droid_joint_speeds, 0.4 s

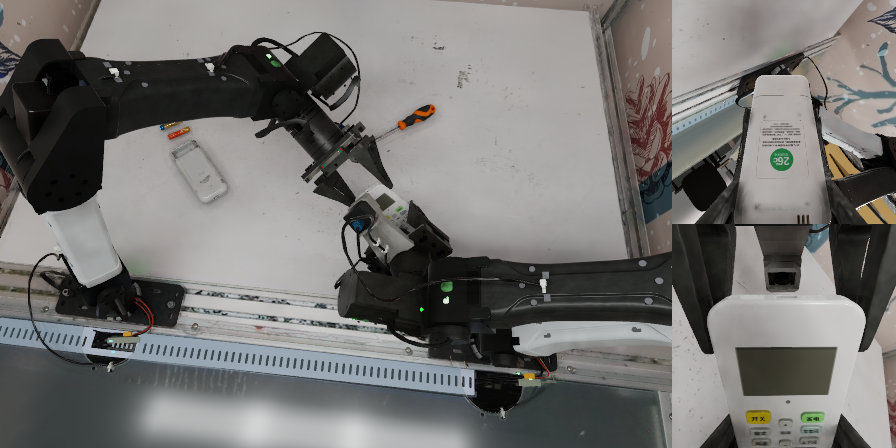R joints 90 59 27 -40 62 26, 150 -135 115, 88 14 -45, 42 -66 62, 55. L joints -46 108 78 -37 64 -71, 168 -87 155, -53 -74 -41, 43 -65 63, 55. Camera -114 -67 719, 38 4 -93, 11 -99 0

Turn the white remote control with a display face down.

[0.01, 0.01, -0.01, 0.01, 0.03, 0.01, 0.12, 0.00, 0.00, 0.00, 0.00, 0.00, 0.00, 0.51]
